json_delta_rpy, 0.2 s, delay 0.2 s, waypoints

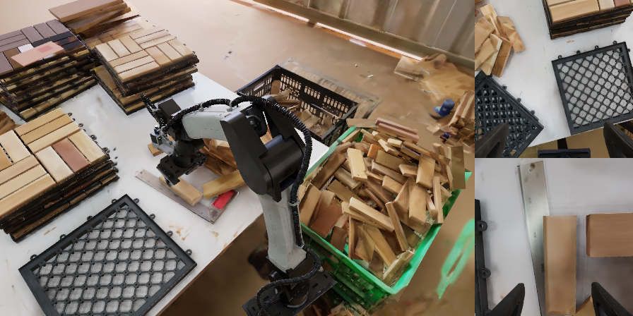R 402 -159 66, 25 16 -95, 28 -96 -9, 67. L 275 266 303, 45 -3 -89, -2 -100 2, 94. Camera -124 -1 727, 55 -37 -74, -55 -83 0

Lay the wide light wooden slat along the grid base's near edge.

{"right": {"position": {"x": 0.0, "y": 0.0, "z": -38.0}, "rotation": {"roll": -0.1, "pitch": 0.8, "yaw": -0.1}, "grip": 0.70}, "left": {"position": {"x": -0.1, "y": -0.1, "z": 0.0}}}
